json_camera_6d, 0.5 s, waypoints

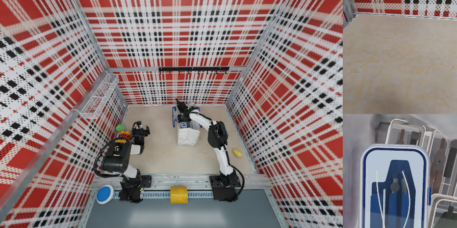R 106 54 988, -5 28 96, 99 -14 10, 61. L -259 117 932, -19 -50 84, 98 -13 15, 91. Camera 895, -1 -64 -77
{"right": {"position": [0.106, 0.054, 0.988], "rotation": [-0.159, -0.951, 0.264, 0.986, -0.138, 0.095], "gripper": 0.061}, "left": {"position": [-0.259, 0.117, 0.932], "rotation": [-0.040, -0.854, -0.519, 0.980, -0.135, 0.146], "gripper": 0.091}}

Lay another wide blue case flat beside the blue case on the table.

{"right": {"position": [0.105, 0.057, 0.986], "rotation": [-0.129, -0.957, 0.260, 0.990, -0.111, 0.081], "gripper": 0.062}, "left": {"position": [-0.259, 0.117, 0.932], "rotation": [-0.040, -0.853, -0.520, 0.980, -0.135, 0.146], "gripper": 0.091}}
